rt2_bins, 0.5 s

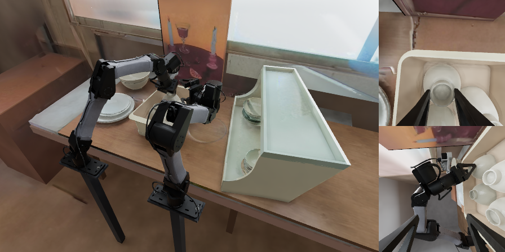R 360 -99 267, 44 90 -7, -6 -4 -100, 91. L 497 46 130, 43 3 -90, 4 -100 -1, 46. Camera -409 -481 850, 67 31 -68, 41 -91 -1

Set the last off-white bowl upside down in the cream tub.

0 128 128 128 128 128 128 0 128 128 129 129 128 128 61
